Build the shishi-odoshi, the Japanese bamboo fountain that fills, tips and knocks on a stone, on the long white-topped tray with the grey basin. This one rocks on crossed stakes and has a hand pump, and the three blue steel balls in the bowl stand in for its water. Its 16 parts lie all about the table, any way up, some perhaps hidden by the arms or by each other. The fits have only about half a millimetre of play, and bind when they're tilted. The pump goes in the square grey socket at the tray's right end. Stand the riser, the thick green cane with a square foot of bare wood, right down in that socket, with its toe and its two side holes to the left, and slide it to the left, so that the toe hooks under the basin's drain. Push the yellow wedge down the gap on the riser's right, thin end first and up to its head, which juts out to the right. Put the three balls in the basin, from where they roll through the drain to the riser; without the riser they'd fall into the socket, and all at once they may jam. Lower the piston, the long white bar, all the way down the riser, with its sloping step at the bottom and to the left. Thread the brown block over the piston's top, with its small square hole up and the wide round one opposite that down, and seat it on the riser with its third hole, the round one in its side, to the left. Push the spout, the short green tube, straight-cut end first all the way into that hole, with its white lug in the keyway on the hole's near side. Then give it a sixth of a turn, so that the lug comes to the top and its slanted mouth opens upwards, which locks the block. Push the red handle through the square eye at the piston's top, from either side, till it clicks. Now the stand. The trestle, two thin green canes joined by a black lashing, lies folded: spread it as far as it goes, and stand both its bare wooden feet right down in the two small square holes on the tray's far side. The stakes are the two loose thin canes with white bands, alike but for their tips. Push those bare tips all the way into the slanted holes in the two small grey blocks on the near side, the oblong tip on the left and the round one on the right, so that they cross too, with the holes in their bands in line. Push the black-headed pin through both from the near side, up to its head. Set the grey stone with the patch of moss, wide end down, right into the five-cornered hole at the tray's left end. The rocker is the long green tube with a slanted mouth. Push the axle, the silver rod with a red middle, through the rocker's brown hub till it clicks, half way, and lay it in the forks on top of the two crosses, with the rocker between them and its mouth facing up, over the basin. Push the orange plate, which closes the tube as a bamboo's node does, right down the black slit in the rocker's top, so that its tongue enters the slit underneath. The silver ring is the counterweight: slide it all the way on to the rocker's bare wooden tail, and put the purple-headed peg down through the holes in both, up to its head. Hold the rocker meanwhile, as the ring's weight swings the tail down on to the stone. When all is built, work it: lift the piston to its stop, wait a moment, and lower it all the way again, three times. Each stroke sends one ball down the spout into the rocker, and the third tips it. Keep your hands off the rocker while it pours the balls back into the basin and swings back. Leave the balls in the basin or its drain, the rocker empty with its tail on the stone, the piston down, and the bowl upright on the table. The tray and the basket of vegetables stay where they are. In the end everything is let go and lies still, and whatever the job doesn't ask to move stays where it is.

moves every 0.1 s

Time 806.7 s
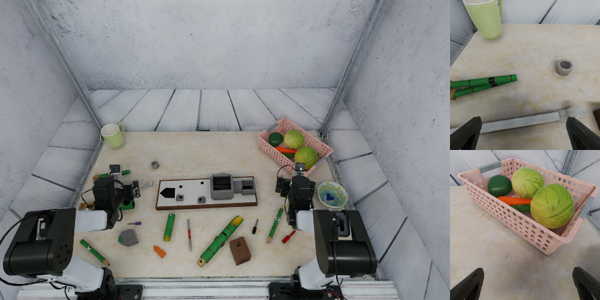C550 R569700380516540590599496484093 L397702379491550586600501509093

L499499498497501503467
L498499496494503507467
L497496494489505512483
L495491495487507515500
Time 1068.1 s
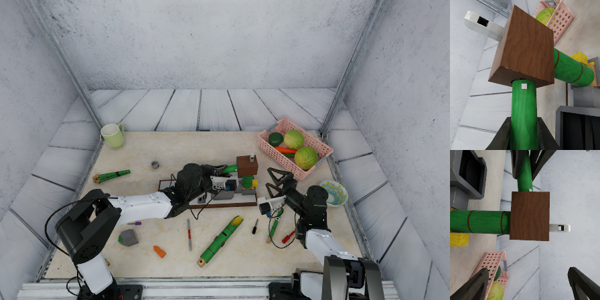C550 R537672364437510577493401508083 L502676375565529570516585450026

L500499500
hold
L501498500
hold
hold
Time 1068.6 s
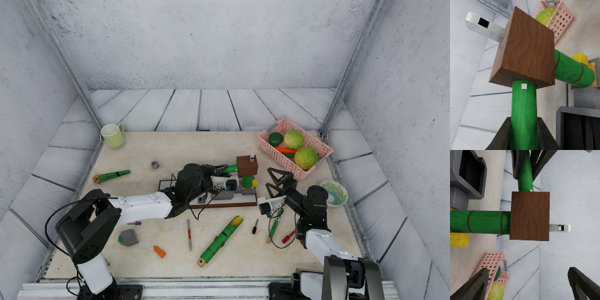C550 R537672364437510577493401508083 L503676375565529570516585450026

hold
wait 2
L502499500500501500508
L504498499
L506496498501502500500
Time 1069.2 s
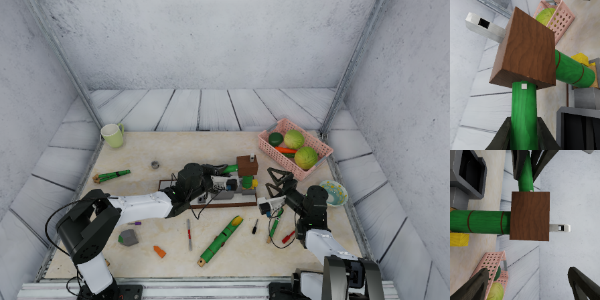C550 R537672364437510577493401508083 L503676375565529570516585450026

L508496497
L510495498
L512495499
L515495499
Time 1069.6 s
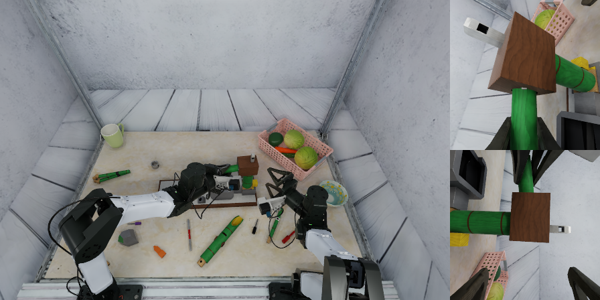C550 R537672364437510577493401508083 L505676375565530570515585450026

L516495499
L514495499
L511495499
L509495497501503498500
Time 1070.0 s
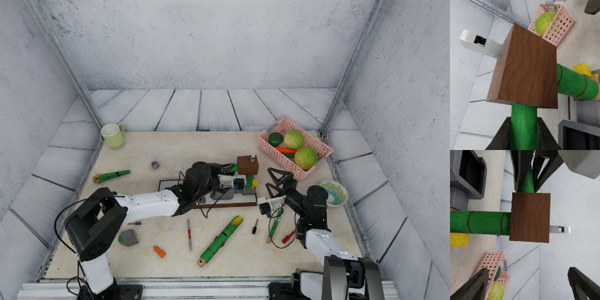C550 R537672364437510577493401508083 L509675376565529570515585450026

L510494494501504498500
L511493493501505497500
L511493492501505497500
L511493492501505497500
L511493492501505497500
L511493492501505497500
L511493492501505497500
L508494494501504498500
L506495496501503498500
L503497498500502499500
L501498499500501499500
L500499500
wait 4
L507496495500498501490
L513493492499496503490
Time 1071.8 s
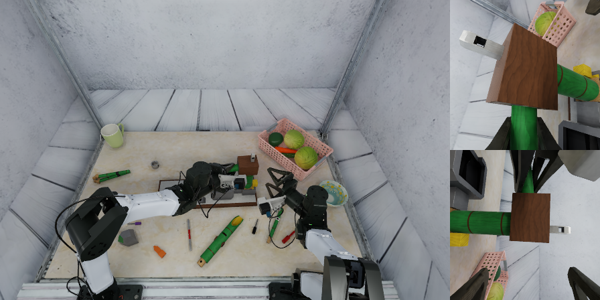C550 R537672364437510577493401508083 L509675376564530571515585450026

L513493492499496503490
L512492491
L513492490500501499490
L513492490501503498490
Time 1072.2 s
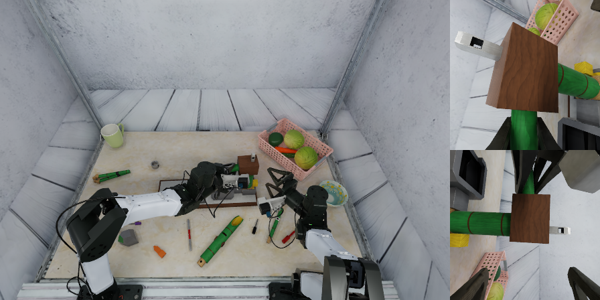C550 R537672364437510577493401508083 L509675376559533573515585450026

L513492490501504498490
L513492490495504498490
L513492490490505497490
L513492490483506497490
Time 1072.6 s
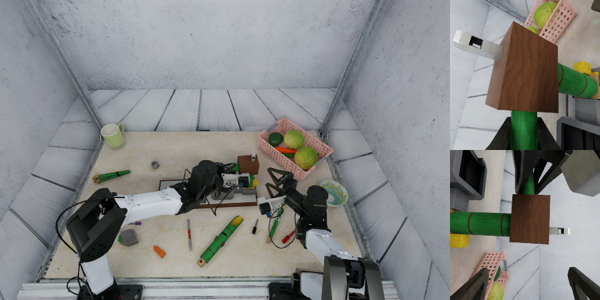C550 R537672364437510577493401508083 L510675376559537572514583447025

L512493490477507495490
L511493490473508494490
L510493490471507493490
L510492490472507493490
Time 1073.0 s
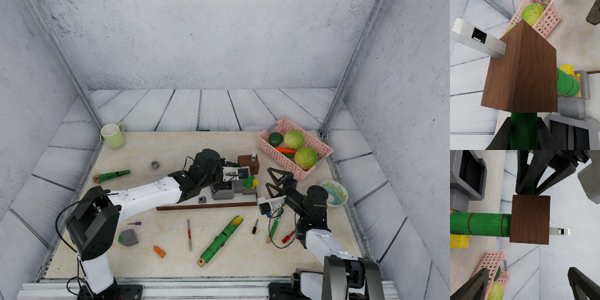C550 R537672364437510577493401508083 L510675376560553560513567427025

L509492490472507492490
L509492490472507492490
L509492490472507492490
L508492491473507493490
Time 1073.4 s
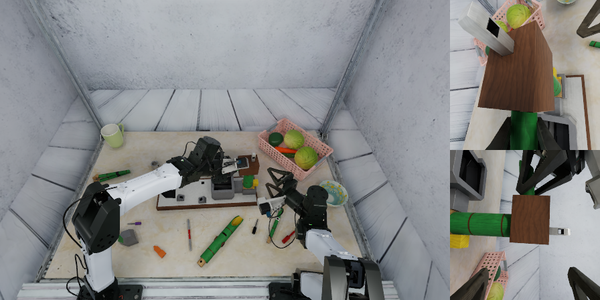C550 R537672364437510577493401508083 L510675376563565542513544411025

L507493491473506493490
L506494492473505494490
L504495493473504494490
L502496494472504495490
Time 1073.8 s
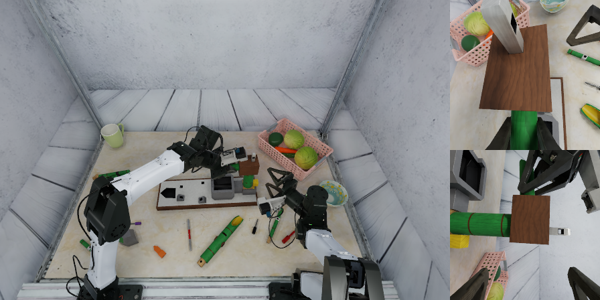C550 R537672364437510577493401508083 L510676376566572521512518402025

L501497495472504495490
L499497495472503496490
L498498496472502496490
L496499496475501497490
